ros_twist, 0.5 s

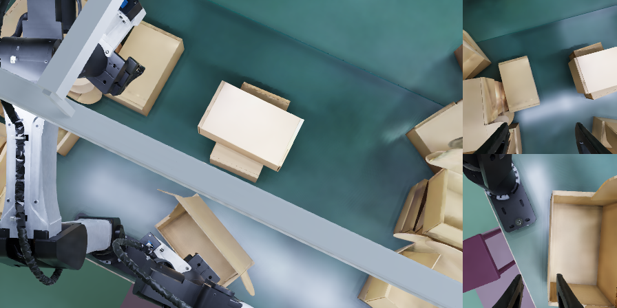R 18 67 123, 12 37 -92, 93 -36 -2, 36. L 300 296 304, 52 -14 -84, -28 -96 -1, 69. Camera 60 -22 1063, 22 10 -97, 43 -90 0

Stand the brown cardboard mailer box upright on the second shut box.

right_twist: {linear: {x: 0.012, y: -0.001, z: -0.026}, angular: {x: -0.02, y: 0.01, z: -0.02}}
right_gripper: {position: 0.037}
left_twist: {linear: {x: 0.002, y: 0.013, z: 0.005}, angular: {x: 0.01, y: -0.01, z: -0.02}}
left_gripper: {position: 0.068}
